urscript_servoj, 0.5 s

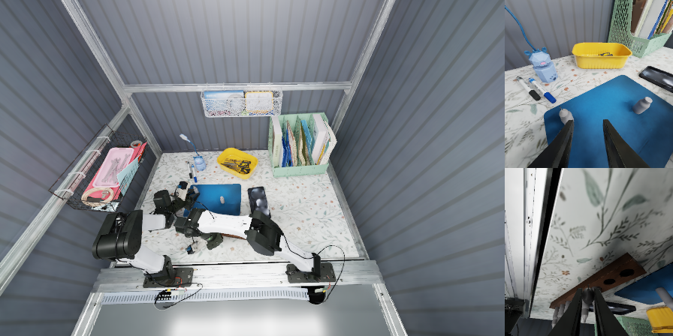R joints 75 135 119 -84 9 -44, 137 96 65, 10 -19 -98, 87 49 -1, 15. L joints 5 91 24 40 35 17, 375 240 83, 79 -50 -36, -54 -84 1, 41. Camera -130 -60 892, 63 -1 -77, -3 -100 -1
servoj([1.3096, 2.3481, 2.0850, -1.4641, 0.1582, -0.7656]) # right
rq_move(214) # right
servoj([0.0944, 1.5966, 0.4158, 0.7030, 0.6062, 0.3049]) # left
rq_move(142) # left

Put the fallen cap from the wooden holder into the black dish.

servoj([1.1905, 2.4578, 2.4107, -1.5905, 0.1718, -0.9477]) # right
rq_move(230) # right
